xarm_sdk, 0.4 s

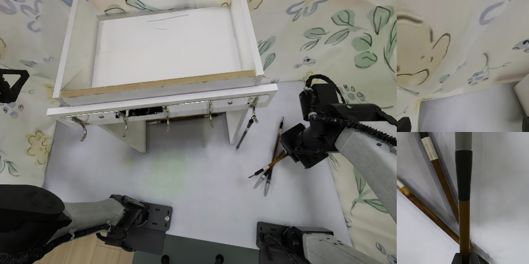R 239 -200 73, 0 -2 -100, -78 -62 1, 7. L 276 504 307, 83 1 -55, 1 -100 0, 94. Camera 89 12 614, 31 12 -94, 15 -99 -7
right.set_servo_cartesian([238.8, -200.4, 72.7, 179.4, -0.7, -51.4])
right.set_gripper_position(61)
left.set_servo_cartesian([275.8, 504.5, 307.3, -179.5, -56.5, 0.2])
left.set_gripper_position(850)

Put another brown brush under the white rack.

right.set_servo_cartesian([237.1, -205.0, 72.5, 179.7, -0.9, -38.4])
right.set_gripper_position(0)
left.set_servo_cartesian([275.8, 504.4, 307.5, -179.5, -56.5, 0.1])
